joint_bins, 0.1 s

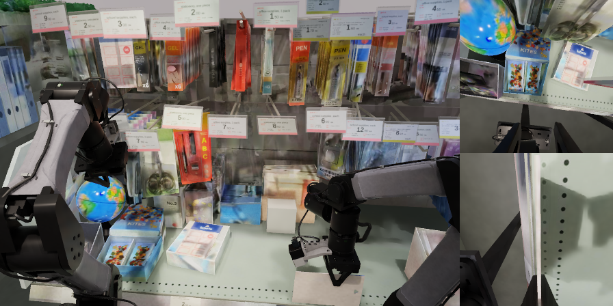R joints 37 73 45 -63 -1 -53, 142 -195 75, -4 0 -100, 100 0 -4, 2. L joints 9 53 83 -92 7 -3, 163 320 299, 47 -4 -88, 16 -98 13, 37. Camera -484 -8 642, 92 9 -38, 10 -99 0

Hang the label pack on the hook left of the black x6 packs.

129 129 138 121 128 128 0 116 119 119 134 125 105 101
